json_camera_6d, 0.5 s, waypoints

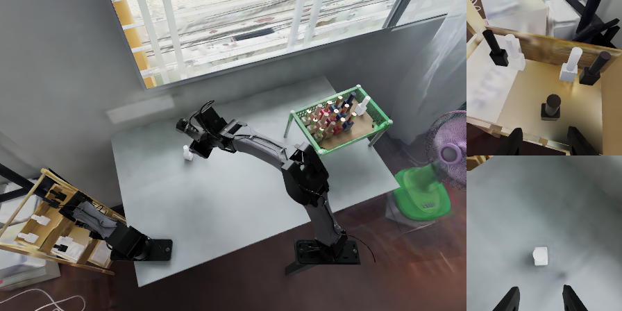R -140 -36 975, -59 14 80, 38 -82 42, 43. L -669 346 1288, -79 17 58, 12 -90 42, 44. Camera 962, -1 -47 -88
{"right": {"position": [-0.140, -0.036, 0.975], "rotation": [-0.715, -0.551, -0.430, 0.380, -0.823, 0.422], "gripper": 0.043}, "left": {"position": [-0.669, 0.346, 1.288], "rotation": [-0.597, -0.405, -0.693, 0.116, -0.898, 0.424], "gripper": 0.044}}

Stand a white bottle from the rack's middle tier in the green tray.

{"right": {"position": [-0.177, -0.029, 1.013], "rotation": [-0.719, -0.544, -0.433, 0.369, -0.826, 0.426], "gripper": 0.044}, "left": {"position": [-0.710, 0.342, 1.318], "rotation": [-0.687, -0.405, -0.604, 0.144, -0.890, 0.433], "gripper": 0.044}}
